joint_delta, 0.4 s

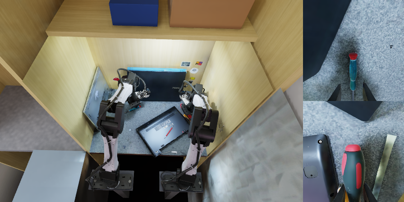R joints -11 115 80 -42 -8 -37, 416 -238 32, 25 9 -96, 45 -89 3, 25. L joints -9 123 99 -57 6 53, 443 94 57, 14 -12 -98, -88 -47 -7, 29. Camera -146 -5 973, 56 -1 -83, 2 -100 2

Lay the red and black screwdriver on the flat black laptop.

R559377456489544688475 L500500500500500500501
